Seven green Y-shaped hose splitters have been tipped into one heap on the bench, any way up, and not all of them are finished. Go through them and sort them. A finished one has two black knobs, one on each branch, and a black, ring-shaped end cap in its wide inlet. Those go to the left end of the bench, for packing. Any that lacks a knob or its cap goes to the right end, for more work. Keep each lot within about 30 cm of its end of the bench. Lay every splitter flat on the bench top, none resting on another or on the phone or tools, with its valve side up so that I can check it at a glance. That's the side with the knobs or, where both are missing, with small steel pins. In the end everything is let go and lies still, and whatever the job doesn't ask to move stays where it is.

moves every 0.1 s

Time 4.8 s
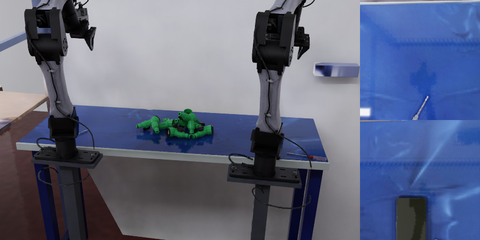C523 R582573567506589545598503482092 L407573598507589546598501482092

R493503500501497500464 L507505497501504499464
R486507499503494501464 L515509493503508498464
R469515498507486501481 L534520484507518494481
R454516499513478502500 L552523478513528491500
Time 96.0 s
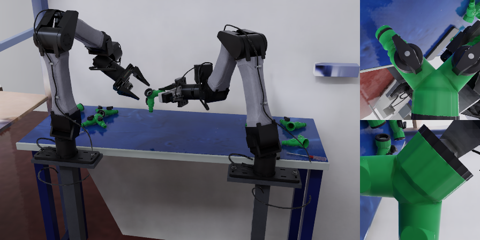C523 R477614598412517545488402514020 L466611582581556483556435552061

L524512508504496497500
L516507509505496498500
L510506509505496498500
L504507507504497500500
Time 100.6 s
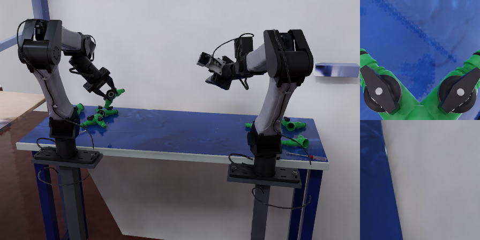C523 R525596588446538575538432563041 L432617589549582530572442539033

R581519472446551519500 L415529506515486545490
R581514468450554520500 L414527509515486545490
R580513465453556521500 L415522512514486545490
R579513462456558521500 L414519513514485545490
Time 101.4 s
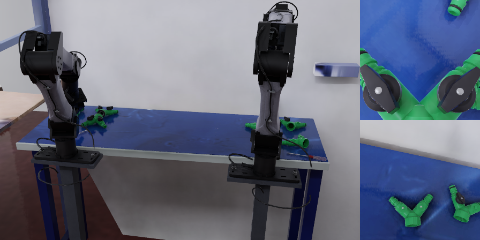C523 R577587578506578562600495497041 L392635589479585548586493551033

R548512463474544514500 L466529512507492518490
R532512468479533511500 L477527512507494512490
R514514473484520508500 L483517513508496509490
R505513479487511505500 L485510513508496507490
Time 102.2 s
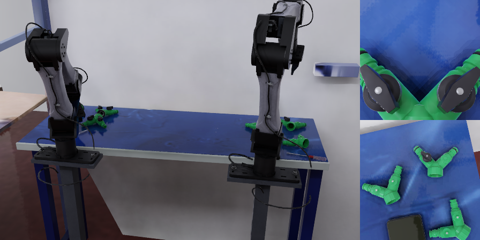C523 R588588572516588545593503463041 L388646592470581551585498553033

R500508490493501501500 L488499501502496505490
R499506493495500501500 L488500500501496505490
R499503495 L488500500501496505490
R499501498 L490500500501497504490
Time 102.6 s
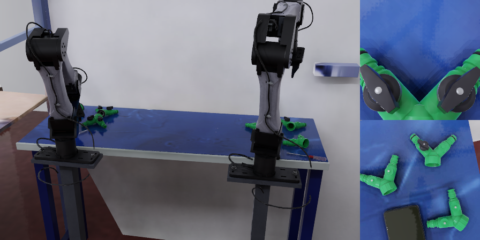C523 R587590569515590540593502462041 L386646592468580551584499554033

L494500499501498503490
L497500500
hold
hold
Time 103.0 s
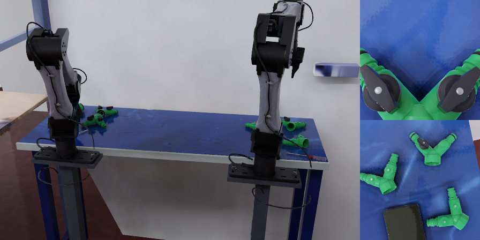C523 R587590569515591540592502462041 L385646592465578551583501556033

hold
hold
L501500500499500500522
L501500500499500500522
L501500500499500500519
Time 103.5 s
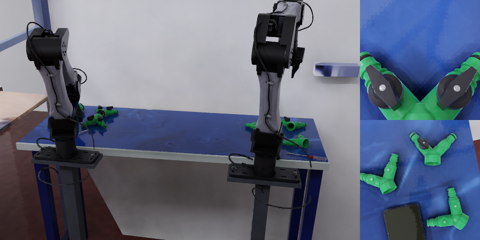C523 R587590569515591540592502462041 L385646592464578551583501556053

hold
hold
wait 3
L500493500
L500487500
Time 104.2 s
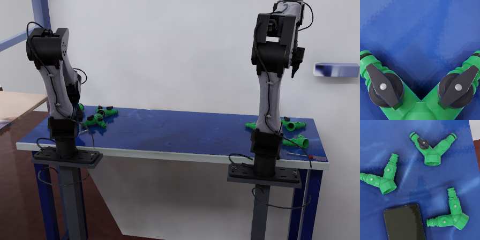C523 R587590569515591540592502462041 L385646591464579550583502556054

L502466501500502499500
L503448502500503499500
L511431505496510498500
L518429503489518497500
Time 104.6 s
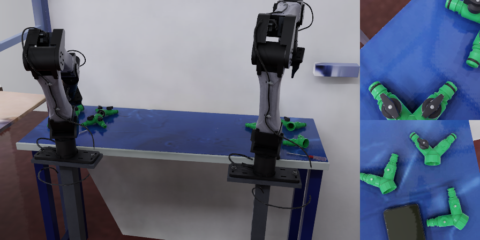C523 R587590569515591540592502462041 L385626597465576555584500554054

L528432500482526496500
L534436497479532495500
L537443496477534494500
L539450494477535493500
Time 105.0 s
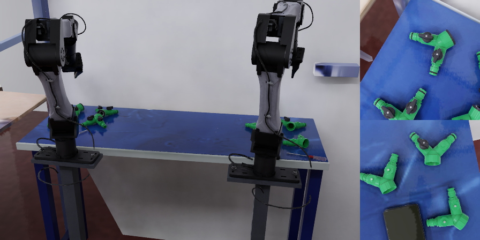C523 R587590569515591540593501462041 L391598604479581554595504532054

L534466490480530493500
L529479487484524493500
L522496483487517494500
L517504485491511495500
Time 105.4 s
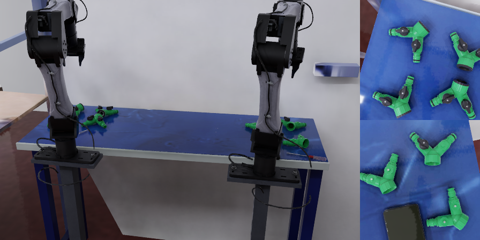C523 R587590569515591540593501462041 L397589604490588547599504513054

L513506489494508495500
L511503493497506495500
L510502495498505495500
L509501497498504496500
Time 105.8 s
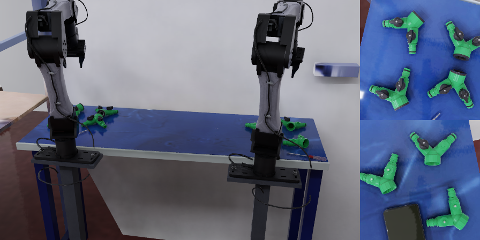C523 R587590569515591540593501462041 L398591602493589544600503509054

L508501498499503497500
L505500499500502498500
L503499500
L502499500
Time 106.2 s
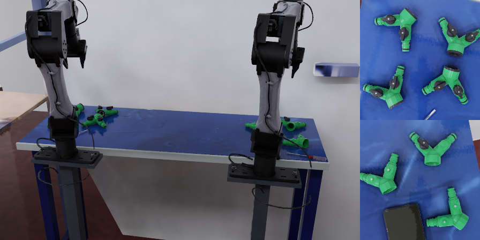C523 R587590569515591540593501462041 L400591602497590544600500507054

hold
hold
hold
hold
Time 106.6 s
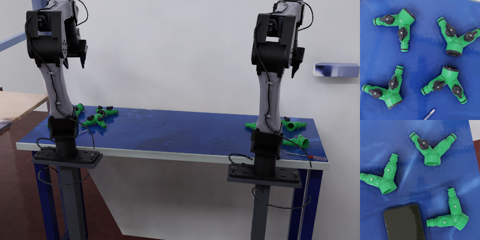C523 R587590569515591540593501462041 L400591602497590544600500507054

hold
hold
hold
hold
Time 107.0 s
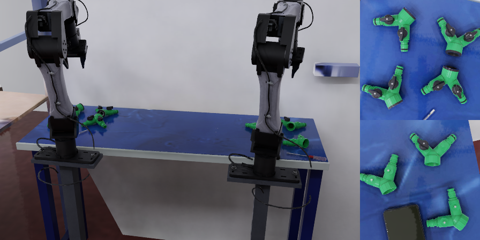C523 R587590569515590540593501462041 L400591602497590544600500507054

hold
hold
hold
hold
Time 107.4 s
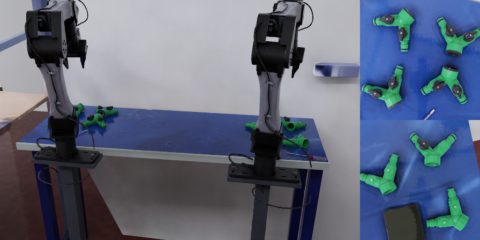C523 R587590569515590540593501462041 L400591602497590544600500507054

done
